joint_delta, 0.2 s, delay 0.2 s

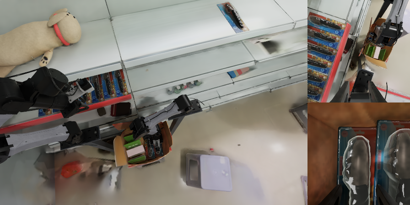R joints 98 201 76 40 -24 -74, -96 -117 -427, -41 3 -91, 12 99 -2, 53. L joints -69 49 75 -90 1 1, 55 162 271, 15 -40 -90, -94 -34 0, 30. Camera -233 -52 816, 37 -10 -92, -27 -96 0

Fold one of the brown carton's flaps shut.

R519440408543525519501 L500500500500500500499
